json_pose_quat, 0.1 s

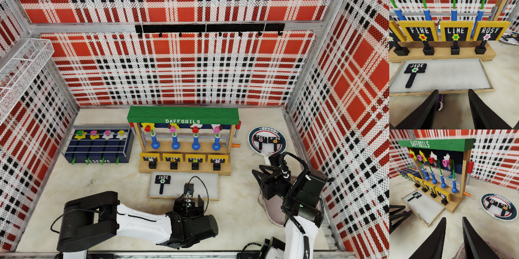R 255 -286 190, 79 51 -34, 53 -85 -2, 30. L 212 -51 68, 88 -8 -46, -8 -100 1, 55. Camera -130 -72 877, 64 1 -77, 0 -100 -1
{"right": {"position": [0.255, -0.286, 0.190], "rotation": [0.166, -0.787, -0.222, -0.551], "gripper": 0.030}, "left": {"position": [0.212, -0.051, 0.068], "rotation": [0.027, 0.854, -0.032, 0.518], "gripper": 0.055}}

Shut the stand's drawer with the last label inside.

{"left": {"position": [0.186, -0.024, 0.057], "rotation": [0.013, 0.863, -0.019, 0.504], "gripper": 0.054}}
